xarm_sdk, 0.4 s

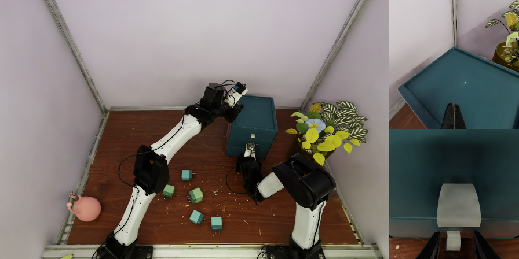R 408 -190 42, 91 -14 -40, -14 -99 3, 38. L 506 -135 270, 50 -79 -36, -85 -52 -3, 0. Camera -122 48 893, 63 1 -78, 1 -100 0
right.set_servo_cartesian([408.4, -190.2, 41.9, 176.2, -66.3, -4.5])
right.set_gripper_position(329)
left.set_servo_cartesian([505.7, -135.4, 269.9, -175.6, -68.7, -62.6])
left.set_gripper_position(0)

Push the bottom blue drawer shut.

right.set_servo_cartesian([406.5, -185.2, 47.9, 179.6, -67.8, -7.0])
right.set_gripper_position(323)
left.set_servo_cartesian([505.2, -138.6, 254.8, -178.8, -67.7, -60.4])
